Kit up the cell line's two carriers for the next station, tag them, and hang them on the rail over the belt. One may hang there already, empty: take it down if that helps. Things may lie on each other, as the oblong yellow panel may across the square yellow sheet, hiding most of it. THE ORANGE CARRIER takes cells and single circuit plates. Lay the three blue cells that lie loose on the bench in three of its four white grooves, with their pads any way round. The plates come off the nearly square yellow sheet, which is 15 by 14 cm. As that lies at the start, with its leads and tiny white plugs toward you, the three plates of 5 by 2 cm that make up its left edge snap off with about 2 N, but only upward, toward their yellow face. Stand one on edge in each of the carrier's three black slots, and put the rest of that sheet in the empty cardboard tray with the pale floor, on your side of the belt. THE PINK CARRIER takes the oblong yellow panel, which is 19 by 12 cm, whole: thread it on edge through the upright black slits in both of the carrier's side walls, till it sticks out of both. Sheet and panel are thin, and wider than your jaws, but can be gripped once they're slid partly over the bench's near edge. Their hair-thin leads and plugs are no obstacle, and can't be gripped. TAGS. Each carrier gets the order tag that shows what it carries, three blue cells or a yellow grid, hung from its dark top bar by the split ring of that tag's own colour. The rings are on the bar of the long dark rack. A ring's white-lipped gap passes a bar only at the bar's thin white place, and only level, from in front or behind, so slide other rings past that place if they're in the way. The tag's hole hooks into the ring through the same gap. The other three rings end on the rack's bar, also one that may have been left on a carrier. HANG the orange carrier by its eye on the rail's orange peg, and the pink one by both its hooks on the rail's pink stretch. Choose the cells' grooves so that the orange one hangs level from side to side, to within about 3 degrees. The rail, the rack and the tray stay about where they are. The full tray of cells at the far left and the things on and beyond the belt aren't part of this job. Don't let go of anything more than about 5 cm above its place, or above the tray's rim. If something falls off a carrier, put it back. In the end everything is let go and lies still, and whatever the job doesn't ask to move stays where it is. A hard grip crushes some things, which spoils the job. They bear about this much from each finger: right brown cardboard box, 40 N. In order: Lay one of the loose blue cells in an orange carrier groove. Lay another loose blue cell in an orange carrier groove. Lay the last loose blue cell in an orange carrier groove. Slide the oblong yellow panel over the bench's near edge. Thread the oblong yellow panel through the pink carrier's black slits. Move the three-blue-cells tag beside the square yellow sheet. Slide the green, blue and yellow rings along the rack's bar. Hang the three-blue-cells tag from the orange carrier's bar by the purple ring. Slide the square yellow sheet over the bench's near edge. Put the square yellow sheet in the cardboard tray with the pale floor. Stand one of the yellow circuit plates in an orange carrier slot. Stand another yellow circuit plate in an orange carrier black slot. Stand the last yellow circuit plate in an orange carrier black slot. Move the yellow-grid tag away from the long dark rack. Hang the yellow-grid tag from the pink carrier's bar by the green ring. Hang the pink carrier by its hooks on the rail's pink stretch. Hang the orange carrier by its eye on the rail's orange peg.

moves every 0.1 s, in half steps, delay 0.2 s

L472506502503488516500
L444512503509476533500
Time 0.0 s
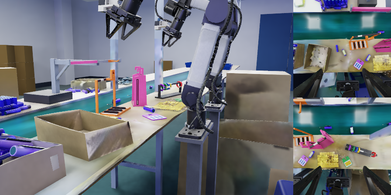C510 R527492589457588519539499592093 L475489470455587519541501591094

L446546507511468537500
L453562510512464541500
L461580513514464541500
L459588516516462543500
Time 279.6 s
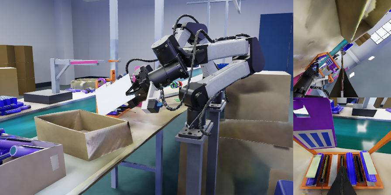C510 R469560511415547525526496596006 L484535450415547522449437441001

R500494498
R500494498
R500494500
R498494500
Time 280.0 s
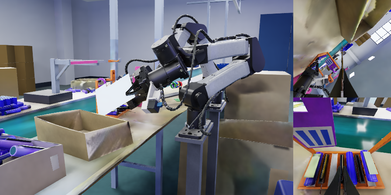C510 R469560511416548525526496597007 L484535450415548522449437441001

R500494500
R500494498
R500494500
R500496500
R500496500
R500496500
R500496500
R500496500
R500496500
R500496500
R500496500
R500490502500500500500
R502482502502500498500
R502474502
R502466502
R496458498498500502500
R494454495496500504500
R496468500496504504500
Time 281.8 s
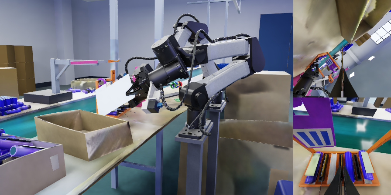C510 R470557512417549525526494596007 L484535450415548522449437441001

R503484508498506500500
R538498501495506490500
R570506492492504483500
R576486473478506476500
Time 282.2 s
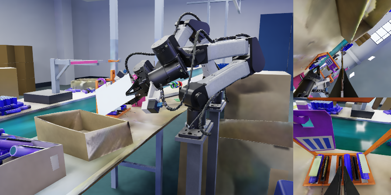C510 R472555513418551527528494596007 L484535450415548522449437441001

R574472455463506469500
R533438437441512467500
R497406420423516469500
R472394408411520470500
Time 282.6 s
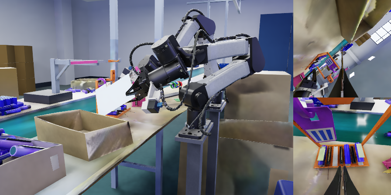C510 R479549507424561522530504595007 L484535450415548522449437441001

R470404406407520466500
R467436419412518463505
R465474423420514461505
R468514435439510465509
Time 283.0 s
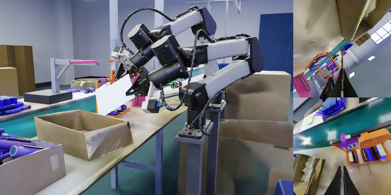C510 R468522492426567496539547579009 L484535450415548522449437441001

R469526442451508472506
R480540450470504479509
R486548453481500484506
R493552462489498487509
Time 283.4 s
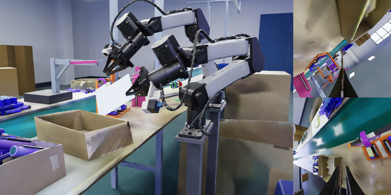C510 R461521484433572482549561562020 L484535450415548522449437441001

R497550466493498491507
R497540466495498494500
R497534462496496496500
R499532460496496498500
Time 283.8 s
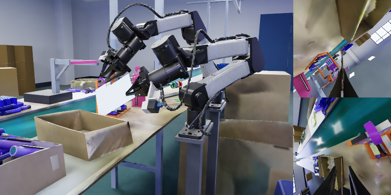C510 R461527482436575481553560560030 L484535450415548522449437441001

R497532462
R495526470
R494520478
R494518482
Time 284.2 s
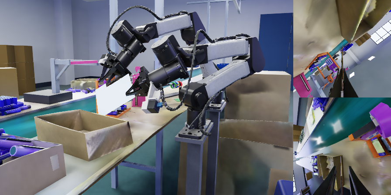C510 R461530478437575480552560560030 L484535450415548522449437441001

R495518484
R495518484
R495520484
R497516486
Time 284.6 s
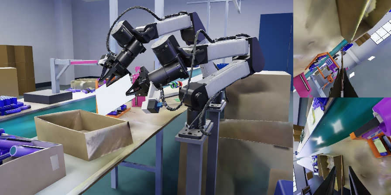C510 R461530477436574480552561560030 L484535450415548522449437441001

R497506490
R499496494498498500492
R498492496498498500492
R500496498500498500484
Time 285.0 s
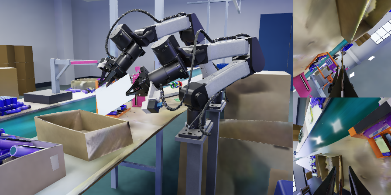C510 R460532476437575480552560560027 L484535450415548522449437441001

R502500500500498498486
R504506502500498498489
R504506502500498498492
R502506502502500498495
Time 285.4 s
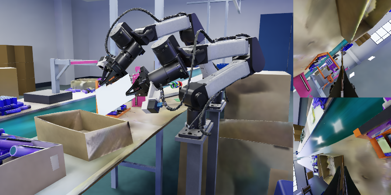C510 R460531475437574479552561560005 L484535450415548522449437441001

R502506502
R502506502
R502506502
R502506502
R502506502
R502506502
R502506502
R502504502
R502504502
R502504502
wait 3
R494492497484508503500
